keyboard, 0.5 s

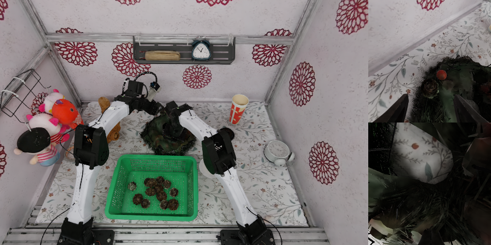R -60 824 570, -27 96 4, 93 27 -23, 0. L -130 736 737, 55 64 54, 74 -5 -68, 59. Camera 873, 1 76 65, 100 -1 0

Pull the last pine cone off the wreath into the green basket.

L> d6 f22 w13 q1
